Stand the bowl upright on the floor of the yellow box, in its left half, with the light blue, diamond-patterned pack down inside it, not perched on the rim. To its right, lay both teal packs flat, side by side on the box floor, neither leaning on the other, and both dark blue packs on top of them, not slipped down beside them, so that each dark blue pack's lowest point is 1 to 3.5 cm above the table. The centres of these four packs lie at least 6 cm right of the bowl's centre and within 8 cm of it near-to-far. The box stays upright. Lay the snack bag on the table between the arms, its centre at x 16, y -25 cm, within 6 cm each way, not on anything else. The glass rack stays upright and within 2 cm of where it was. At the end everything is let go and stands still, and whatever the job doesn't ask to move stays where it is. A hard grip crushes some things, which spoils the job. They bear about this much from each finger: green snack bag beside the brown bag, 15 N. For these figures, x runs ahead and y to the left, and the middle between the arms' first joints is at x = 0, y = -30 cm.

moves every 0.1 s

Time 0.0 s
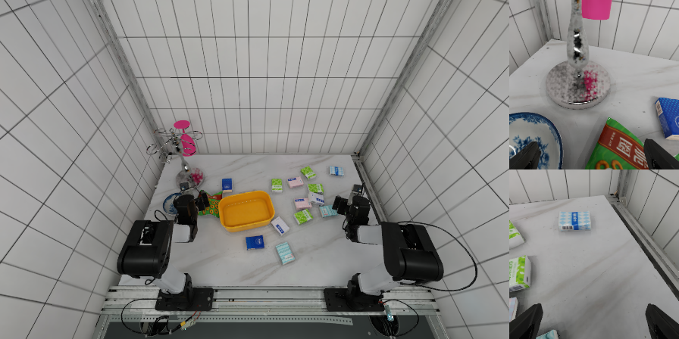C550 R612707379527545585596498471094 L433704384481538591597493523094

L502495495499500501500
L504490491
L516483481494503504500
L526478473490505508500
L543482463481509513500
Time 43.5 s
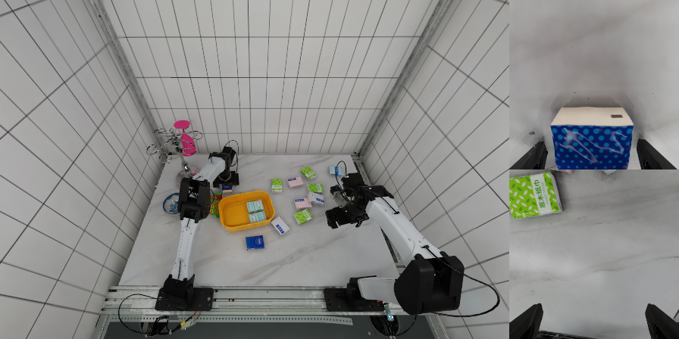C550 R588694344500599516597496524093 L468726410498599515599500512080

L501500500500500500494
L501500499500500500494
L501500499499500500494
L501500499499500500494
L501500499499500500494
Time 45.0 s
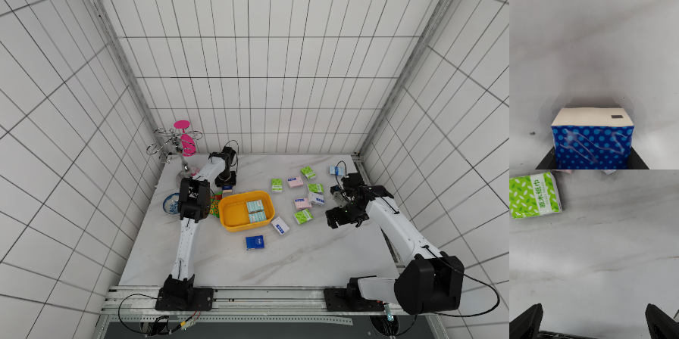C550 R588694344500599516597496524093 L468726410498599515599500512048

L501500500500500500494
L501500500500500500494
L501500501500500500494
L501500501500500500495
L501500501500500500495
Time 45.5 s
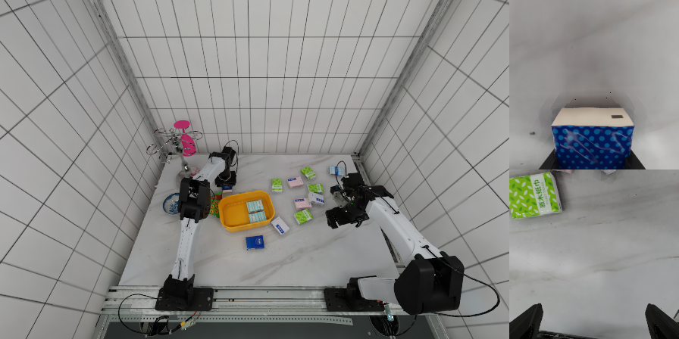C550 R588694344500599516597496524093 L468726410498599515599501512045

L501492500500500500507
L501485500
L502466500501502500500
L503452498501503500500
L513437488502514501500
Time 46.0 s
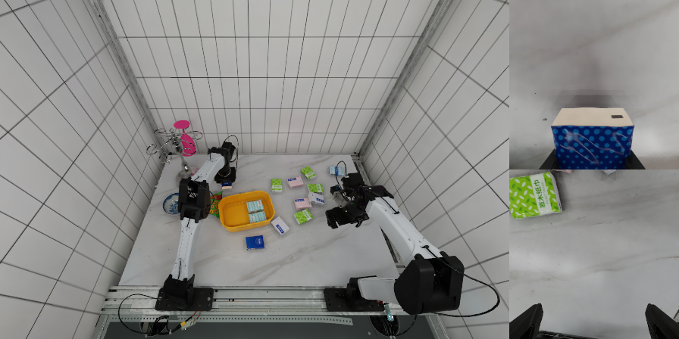C550 R588694344500599516597496524093 L468718411498599516599500511045

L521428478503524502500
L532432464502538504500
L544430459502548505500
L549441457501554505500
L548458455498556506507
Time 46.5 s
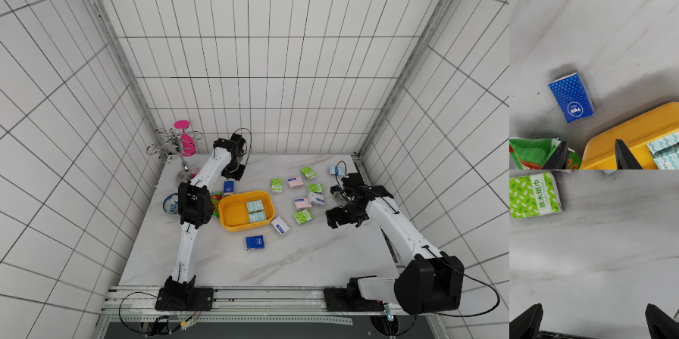C550 R588694344500599516597496524093 L482698400500599517593506464042

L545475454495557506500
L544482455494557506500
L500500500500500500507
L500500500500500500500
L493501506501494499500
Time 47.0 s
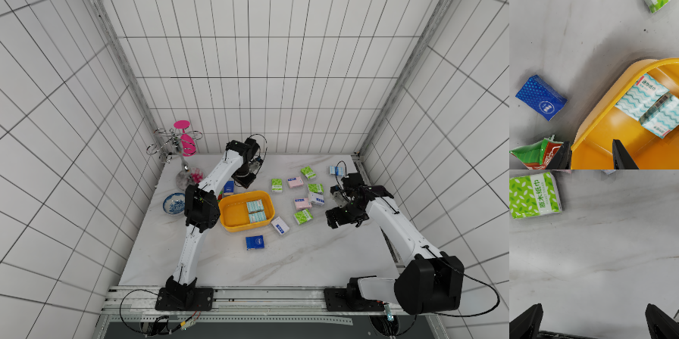C550 R588694344500599516597496524093 L491697391499599511574508434037

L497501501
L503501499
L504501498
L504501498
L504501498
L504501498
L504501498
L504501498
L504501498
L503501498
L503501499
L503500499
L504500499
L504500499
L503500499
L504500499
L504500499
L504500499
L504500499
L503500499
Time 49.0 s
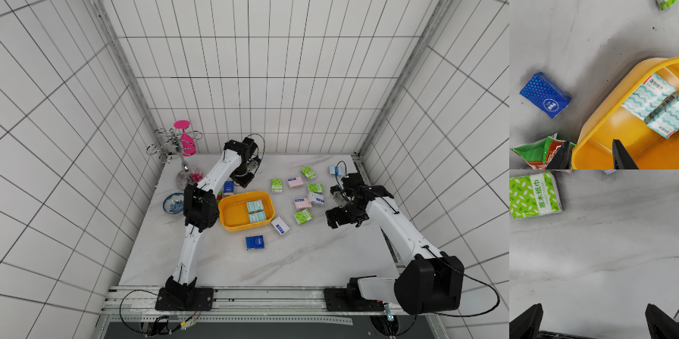C550 R588694344500599516597496524093 L490697391499599511575508434037

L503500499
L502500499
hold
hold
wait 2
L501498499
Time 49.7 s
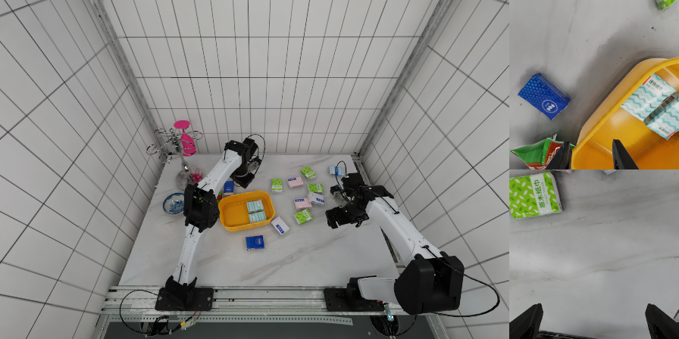C550 R588694344500599516597496524093 L490698391499599511574508434037

L501498500
L501497500
L500497500
L500497500
L497498502500496499514
L494499504500492499500
L486502509500482497506
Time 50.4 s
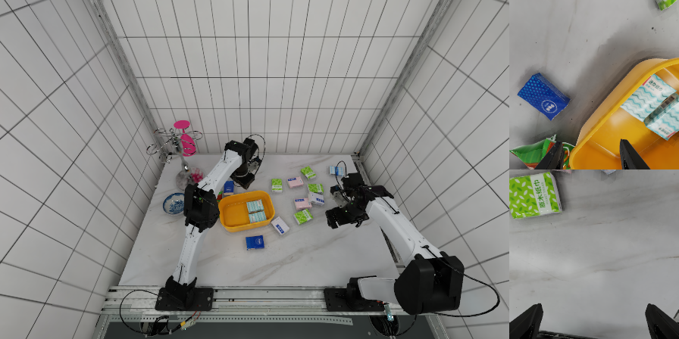C550 R588694344500599516597496524093 L490698391499599511576508435051

L479505514500473496500
L469509520500462494513
L461513525500453493514
L461519526500451492520
L463522525500451493512
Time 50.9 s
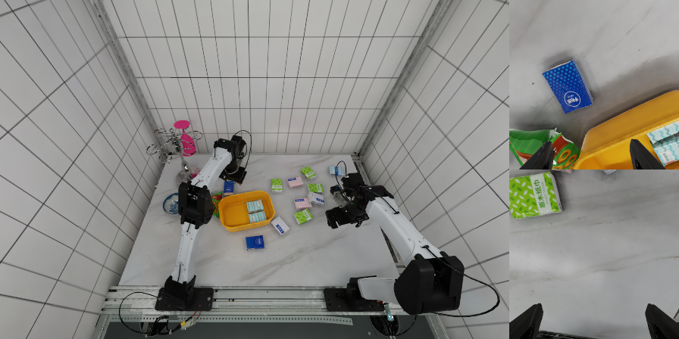C550 R588694344500599516597496524093 L478701399499599512597504474072

L474529520499460494511
L481534516498468495505
L490532510497479497500
L495528507497487498500
L497517505498492498500
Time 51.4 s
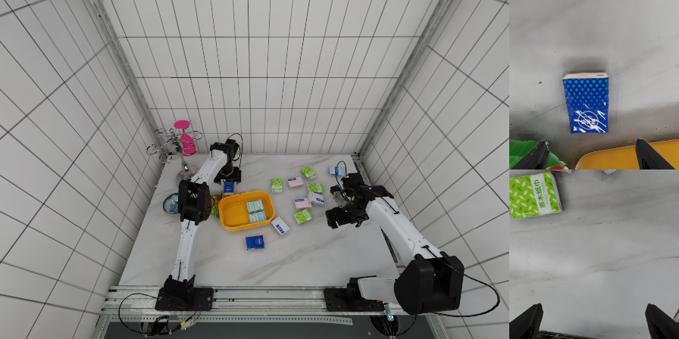C550 R588694344500599516597496524093 L473711403499600509600501503079

L496509504499494499500
L496504502499495499500
L495503502499496499500
L495503502499496499500
L496504502499496499500
L495503503499496499500
L495504503499496499500
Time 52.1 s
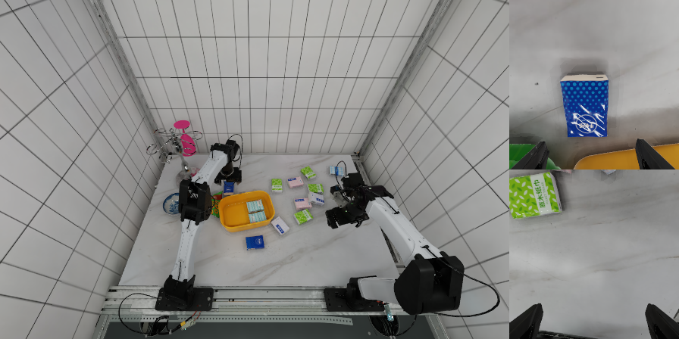C550 R588694344500599515597496524093 L473712403499600509600501505079

L495503503500496499500
L495502503500496499500
L495502503500497499500
L495501502499497499500
L495501502499497499500
L495501502499497500500
L495501503500497500500
L495502502500497500500
L495502501499497499500
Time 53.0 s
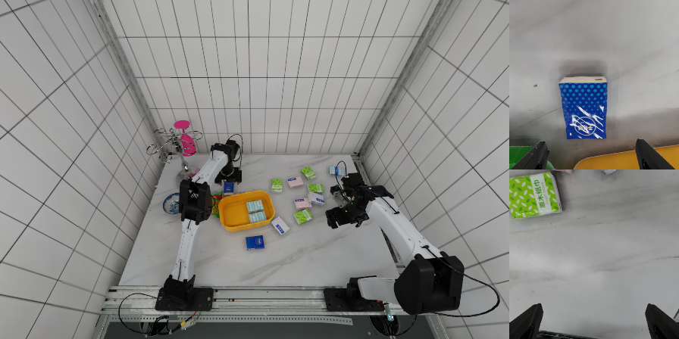C550 R588694344500599515597496524093 L473712404499600509600500505079

L495502501499497499500
L495502500499497499500
L494502501499497500500
L494502501499497500500
L494502501499497500500
L495502501499497500500
L495502501499497499500
L495502501500497499500
L495502502500497499500
L496502501499497500500
L496500501
L497500501
L497500501
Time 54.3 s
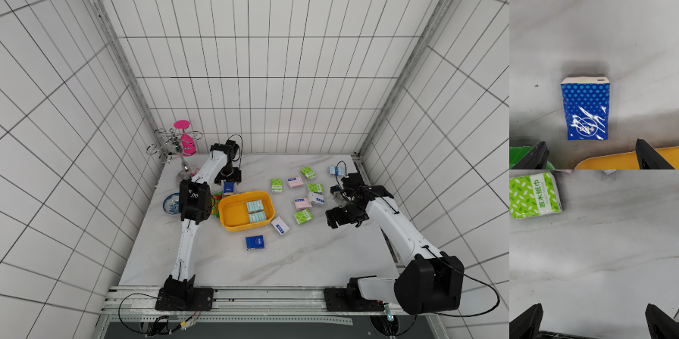C550 R588694344500599515597496524093 L473713404499600509600500505079

L497500501
L497500501
L497500501
L497500501
L497500501
L497500501
L497500501
L497500501
L497501501
L498501500
hold
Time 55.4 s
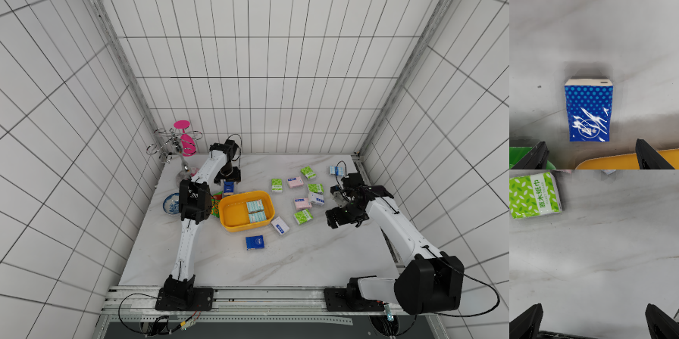C550 R588694344500599515597496524093 L472713404499600509600500507079

L498510500
L497519502
L497531502498500500500
L497539504
L498537505
L499531504
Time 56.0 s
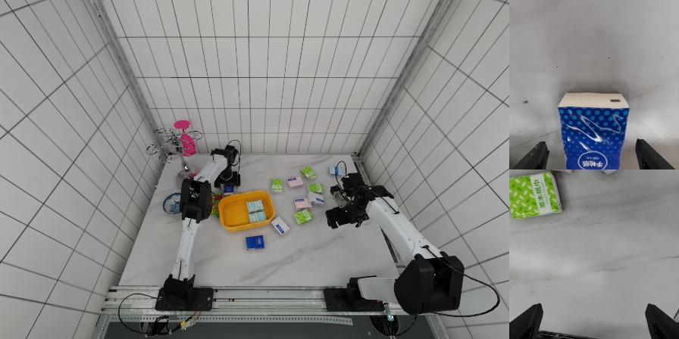C550 R588694344500599515597496524093 L471723404498600506600501509079

L500518504
L501508503
L501505502
L500504500
L500504499
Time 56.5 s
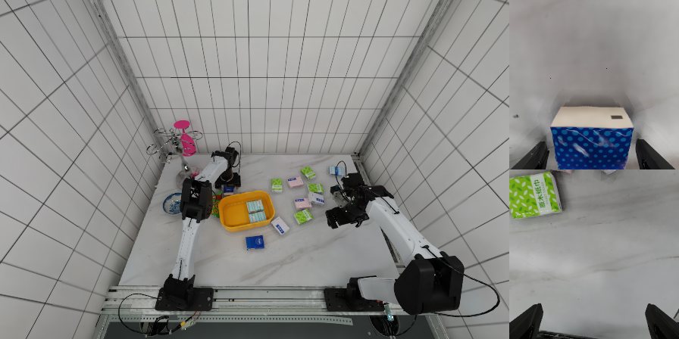C550 R588694344500599515597496524093 L471726406499600507600500509079

L500504498
L500504498
L500504497
L499504497
L499504497
L500503498
L500503498
L500503498
L500503498
L500503498
L500503498
L500503498
L500503498
L500503498
L500503498
L500503498
L500502498
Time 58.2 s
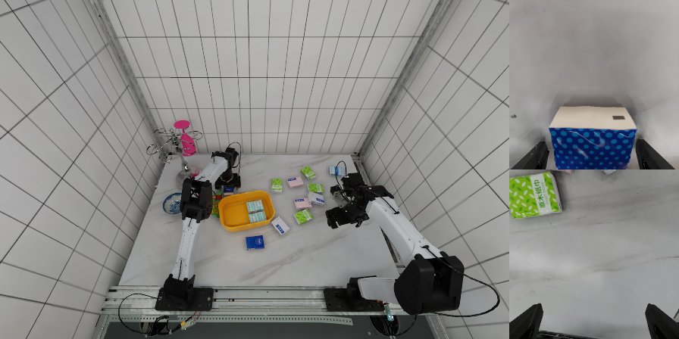C550 R588694344500599515597496524093 L471726405499600507600501509079

L500502499
L499501499
L499501499
L500501499500501500495
L500501499500501500495
L500501499500501500494
L500501499500501500494
L500501499499501500494
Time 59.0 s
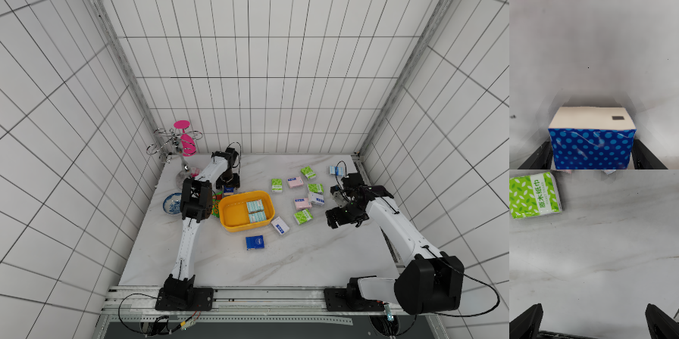C550 R588694344500599515597496524093 L471726405499600507600500509070

L499501499499501500494
L499501499500501500494
L500501500500501500494
L500501499500501500494
L500501498499501500494
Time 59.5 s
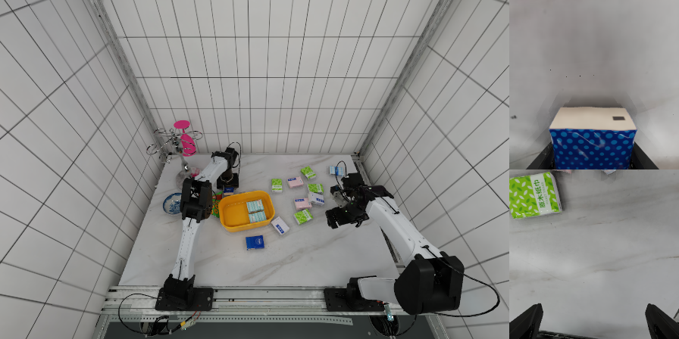C550 R588694344500599515597496524093 L471726405499600507600500509059

L500501498499500500494
L500501498499500500494
L500501499500501500494
L500501499500501500494
L500501499500500500494
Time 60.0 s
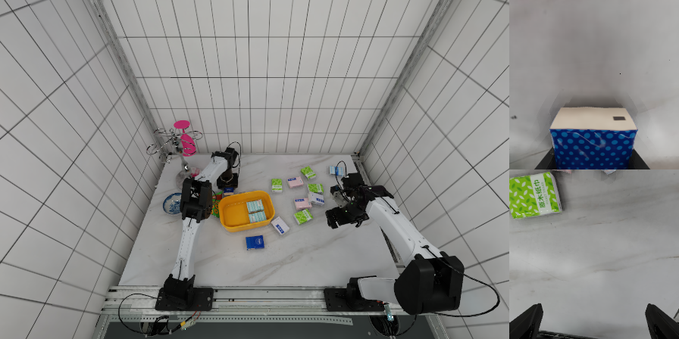C550 R588694344500599515597496524093 L471726405499600507600500509050

L500501498499501500494
L500501498499501500494
L500501498499501500494
L500501499500501500494
L500501499500501500495
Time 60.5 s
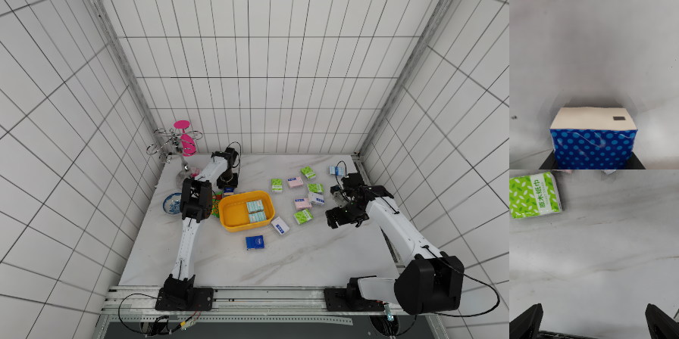C550 R588694344500599515597496524093 L471726405499600507600500509045

L500501499500501500495
L500494498499501500507
L500487498
L501468498501502500500
L503451499503503500500
L511434492506513500500
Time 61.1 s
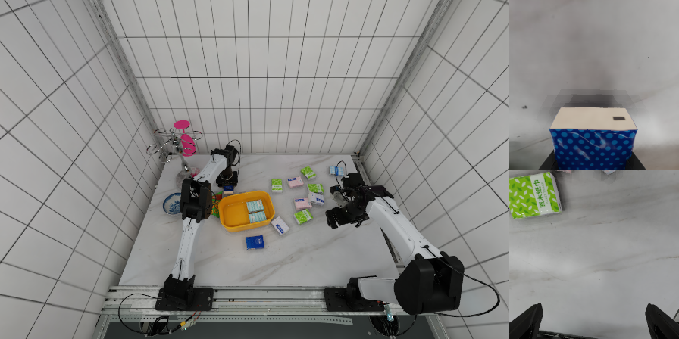C550 R588694344500599515597496524093 L471723405499600506600500508045

L520419484508523500500
L530418474507537501500
L542423467506547502500
L547442463504554504500
L546459460501557505500
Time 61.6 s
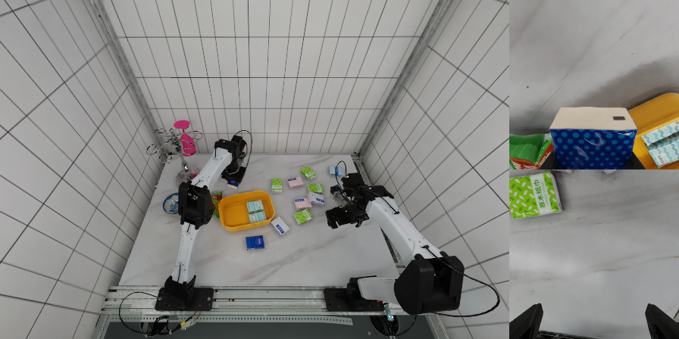C550 R588694344500599515597496524093 L481700398502599512595502469045

L543473460499557506500
L541482460497557506500
L539490462496556505500
L538496464496554503500
L531506471495545502500
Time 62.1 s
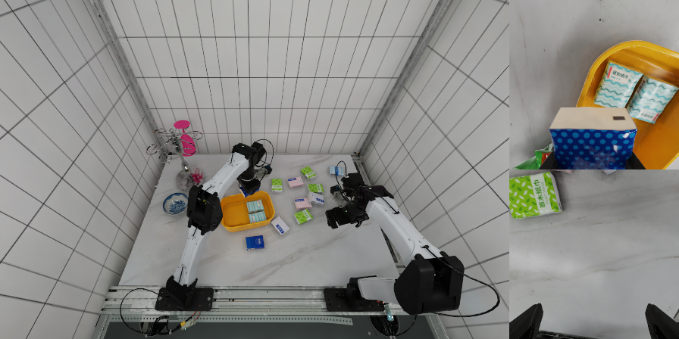C550 R588694344500599515597496524093 L497698384501600505554504416045

L524517476493536503500
L513521484494523503500
L507523490494514502500
L504516493496508501500
L505507497498505499500
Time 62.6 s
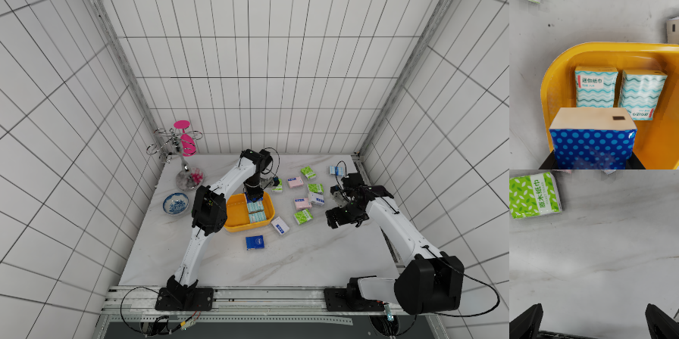C550 R588694344500599515597496524093 L502705379498600499527500404045

L505502498500503499500
L505501497
L505501497
L505499497
L505498497
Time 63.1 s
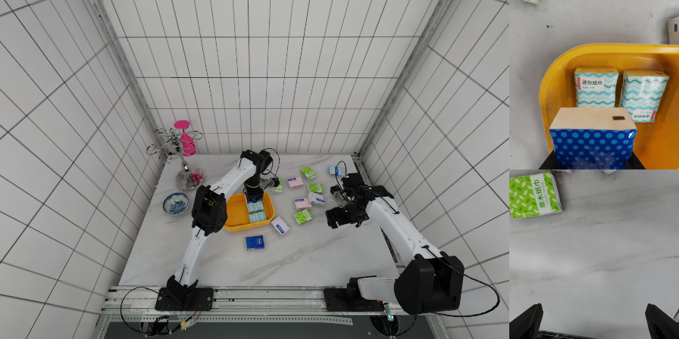C550 R588694344500599515597496524093 L502706379498600499526500404045

L505498497
L505498497
L505498497
L505498497
L504498497
L504498497
L502498498
L501498499
L501498499
L501498499
L501498499
L501498499
L501498499
L501498499
L501498499
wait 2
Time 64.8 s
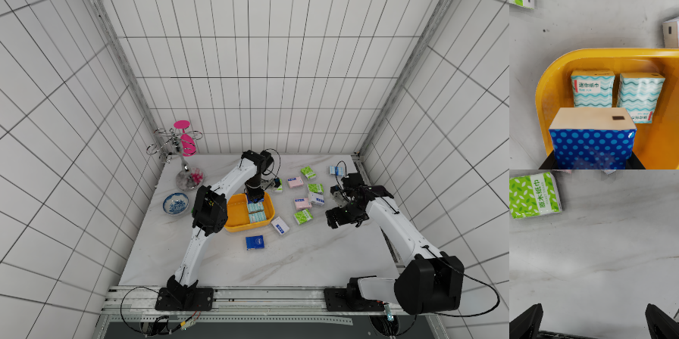C550 R588694344500599515597496524093 L503706378498600499525499403045

hold
L502504500
L504510500
L505520500500501499500
L506528501
L505528503
L505523506
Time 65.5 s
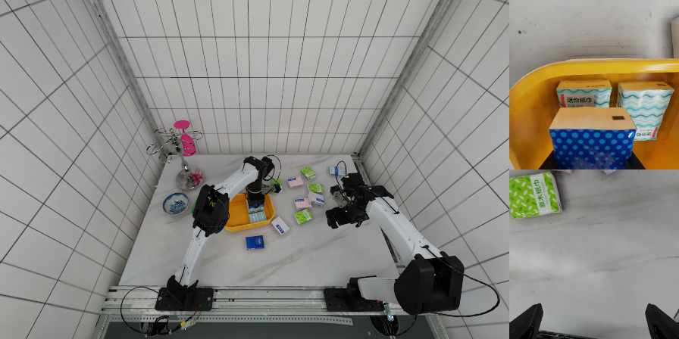C550 R588694344500599515597496524093 L504714377498600497524497403045

L505517507502500498500
L504516506
L502513504
L500512501500499501500
L499510500
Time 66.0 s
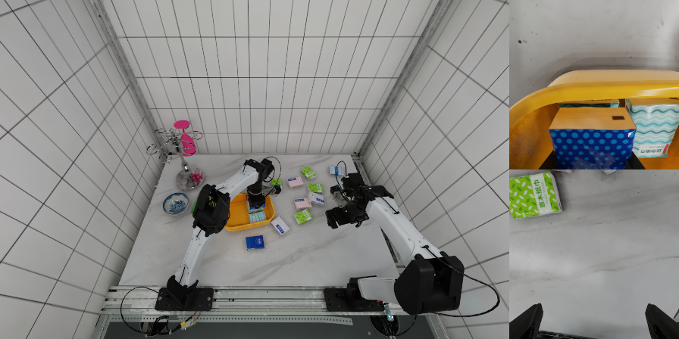C550 R588694344500599515597496524093 L505717378500600499524499403045

L499508501
L498507500
L498507500
L498507500
L498506500
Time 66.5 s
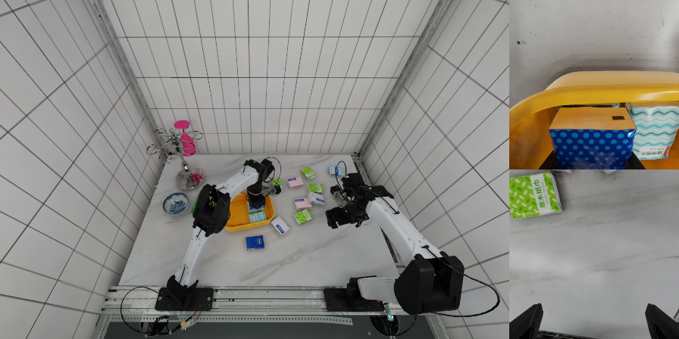C550 R588694344500599515597496524093 L505718378500600499524499403045

L498506501
L498506501
L498506501
L498506501
L498506501
L499506501
L498506501
L498506501
L498506501
L498506501
L498506501
L499506501
L499505501
L498504501
L499501501
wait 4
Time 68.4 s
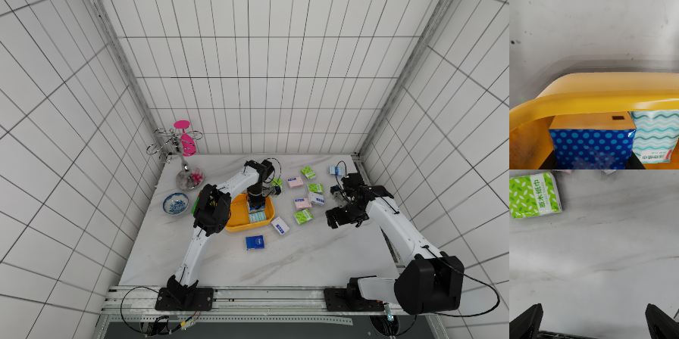C550 R588694344500599515597496524093 L505719378499600498524498403045

L499501501501499500515
L499501501501499500515
L499501501501499500509
hold
hold
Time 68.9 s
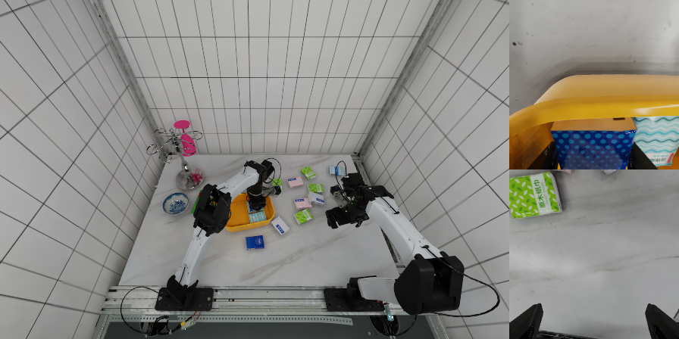C550 R588694344500599515597496524093 L505720378500600498524499403059

L498499500
L498492499
L498484500
L499467498500499501500
L499450497501497500500
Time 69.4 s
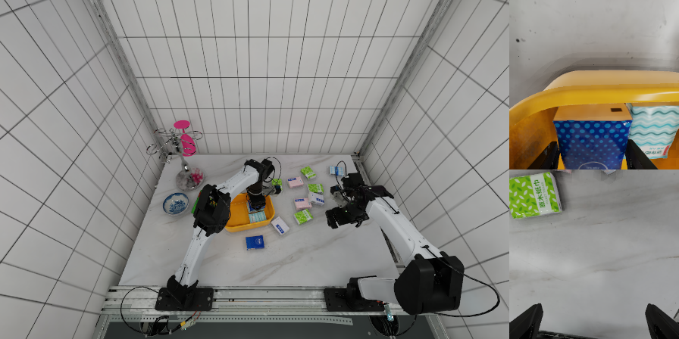C550 R588694344500599515597496524093 L505716378499600499525499403059

L499441480504484500507
L497441460504471501507
L496448443506459500510
L498453440510451498507
L498471443512446496511
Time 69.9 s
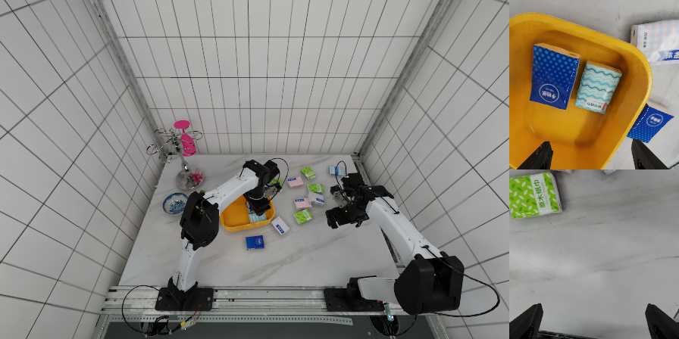C550 R588694344500599515597496524093 L505699359497600503557504418074

L499483450514442494507
L501497454515441492510
L502504455516440490507
L504511459516442488510
L505515464517444487507
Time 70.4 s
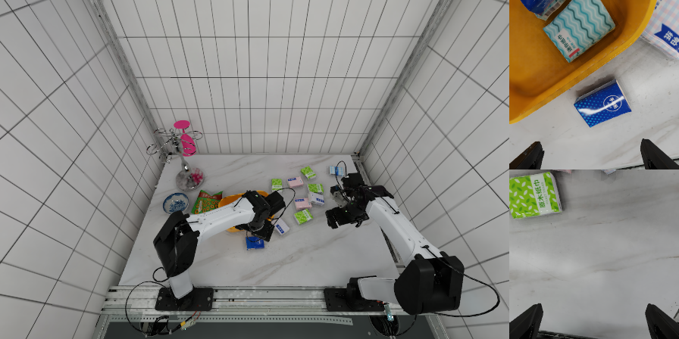C550 R588694344500599515597496524093 L503703334494599513594509469089

L505520479515453488506
L505524491513461489500
L505519505511473490500
L505513511509483492500
L506503513508491494500
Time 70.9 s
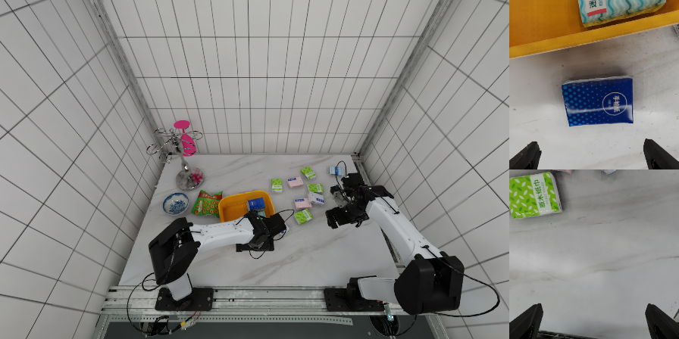C550 R588694344500599515597496524093 L503713328495598519600505504093

L505497512506495496500
L502496509505497498500
L499496507504498500500
L498497506503499500500
L497497505503499500500
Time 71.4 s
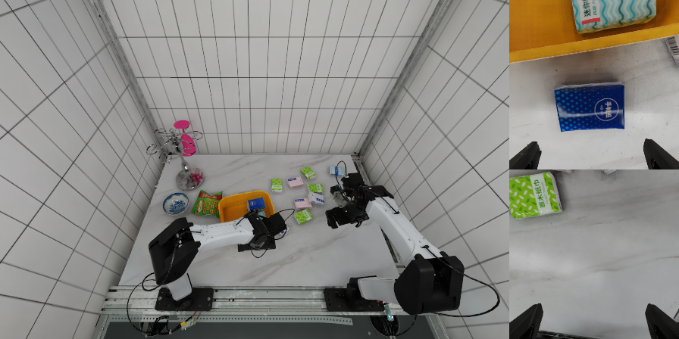C550 R588694344500599515597496524093 L505713329498598522600500508093

L498497505503499501500
L497497504
L497496505
L497496505
L497496505
L497496505
L497496505
L497496505
L498497504
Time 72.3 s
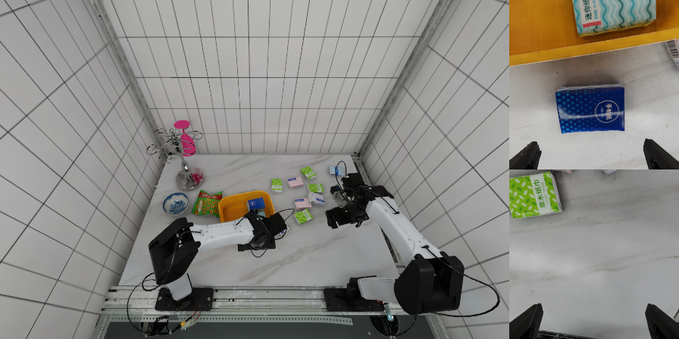C550 R588694344500599515597496524093 L505713330497597523600501508093

L498497503
L499497502
L500497501
L500497501
L500497501
L500497501
L500497501
L500497501
L501498501
L501497501
L501497501
L502507503500497499500
L503516505500495499500
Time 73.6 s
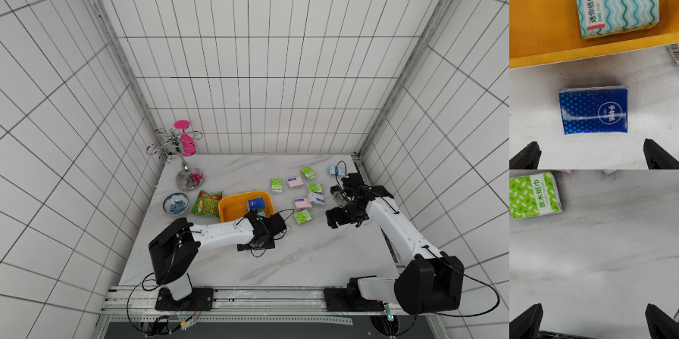C550 R588694344500599515597496524093 L504713330496597524600502509093

L503528508500494499500
L501540511500494500500
L498539510500495500500
L499532509501497499500
L501517506501498498500
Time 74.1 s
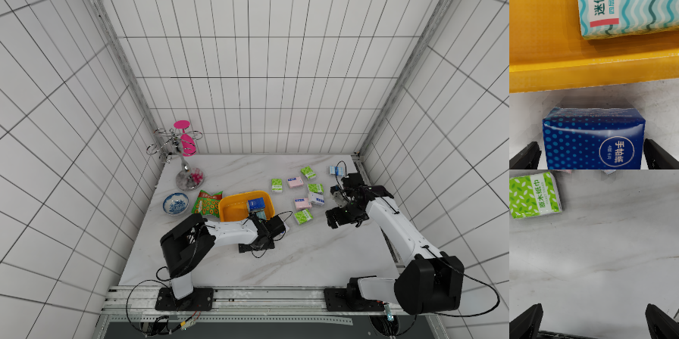C550 R588694344500599515597496524093 L504724333494597523599503514093

L501509503
L499506501
L497506500
L496507500
L496506500
L496506500
L496506499
L496506499
L496506499
L496506499
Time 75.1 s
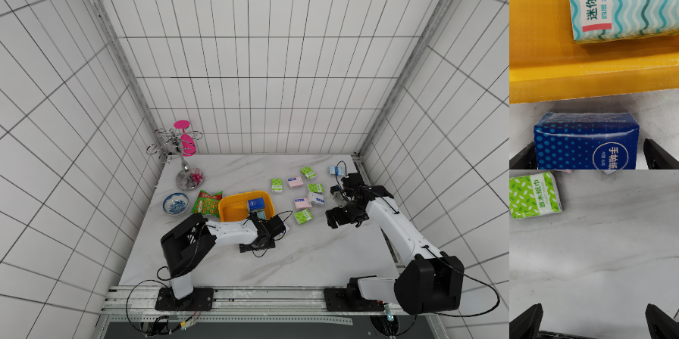C550 R588694344500599515597496524093 L505725333496597524599500515093

L496506499
L497505500
L498504501
L499503500
L499503500
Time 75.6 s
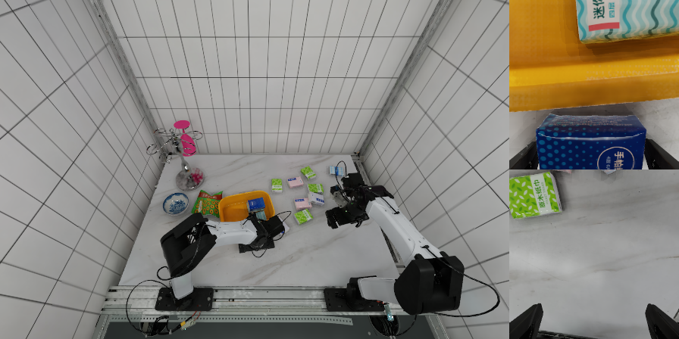C550 R588694344500599515597496524093 L504725334496597524599500515093

L499503499
L500502499
L500502499
L499502499
L499502499
L499502499
L499502499
L499502499
L500502499
L500502500
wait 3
L500501500500500500495
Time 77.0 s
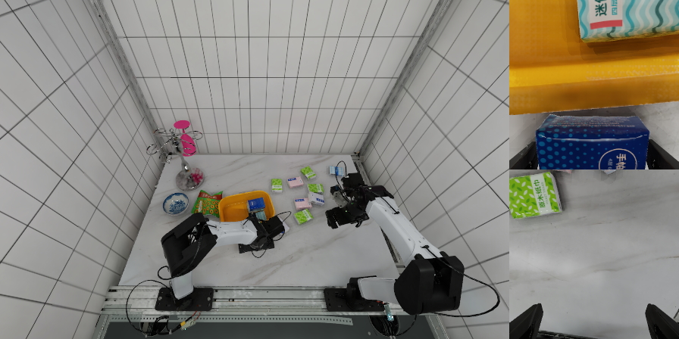C550 R588694344500599515597496524093 L504726333495597524599501515092

L500500500500500500495
L500500500500500500494
L500500500500500500494
L500500500500500500494
L500500500500500500494
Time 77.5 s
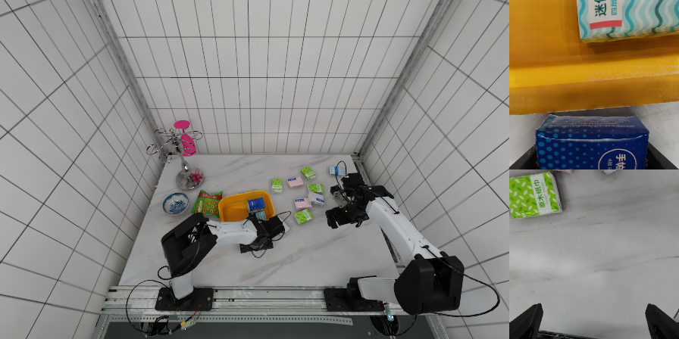C550 R588694344500599515597496524094 L504726333495597524599501515082

L500501500500500500494
L500500500500500500494
L500500500500500500494
L500500500500500500494
L500500500500500500494
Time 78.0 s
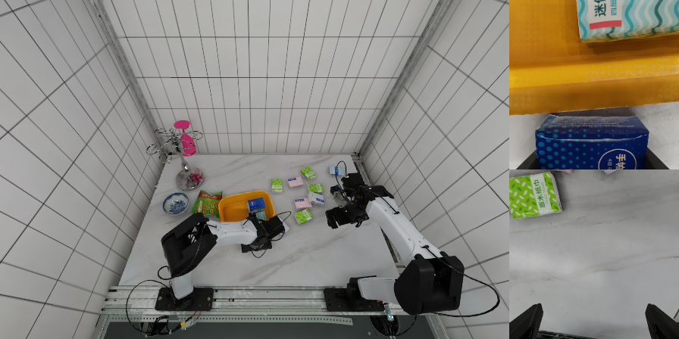C550 R588694344500599515597496524094 L504726333495597524599501515071

L500500500500500500494
L500500500500500500494
L500500500500500500494
L500500500500500500495
L500500500500500500495
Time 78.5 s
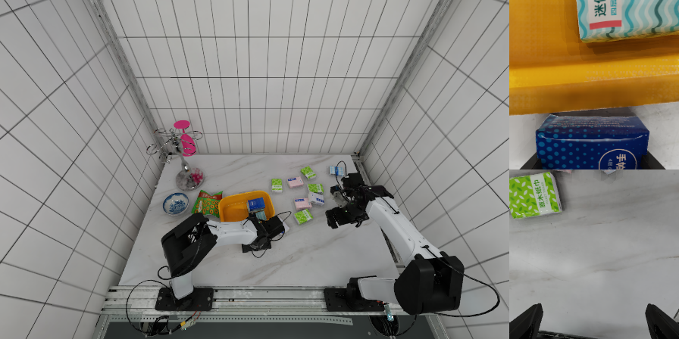C550 R588694344500599515597496524094 L504726333495597524599501515068

L500494500500500500507
L500487500
L500470500
L501453501
L504433510
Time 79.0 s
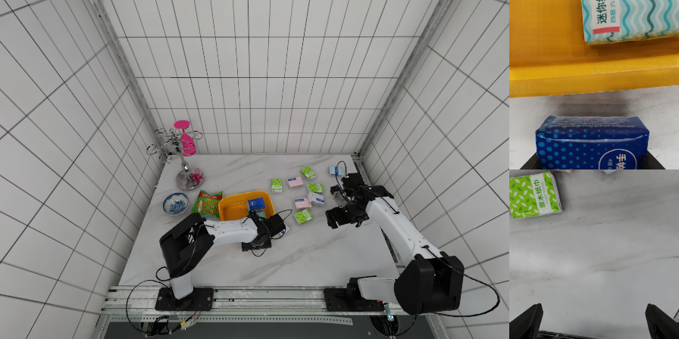C550 R588694344500599515597496524094 L504723333493597523599503515068

L503421516500499497500
L502430533497497499500
L499444544494497501500
L500471550491498502500
L500496549488499503500
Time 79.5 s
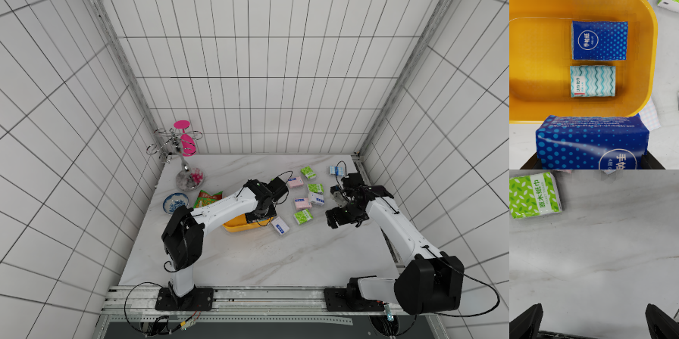C550 R588694344500599515597496524094 L508697355497597525597497525068

L501515533488501503500
L503521522490503501500
L504518506493504499500
L506513500496504498500
L507505499499503497500
